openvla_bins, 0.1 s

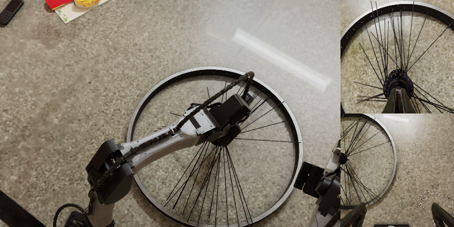R 362 162 1004, 17 1 99, 92 36 -16, 93. L 159 33 1213, 30 -1 95, 69 70 -21, 9. Camera 1276, 0 -45 -89

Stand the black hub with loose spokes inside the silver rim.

128 128 128 128 128 128 255 128 128 129 127 128 128 2
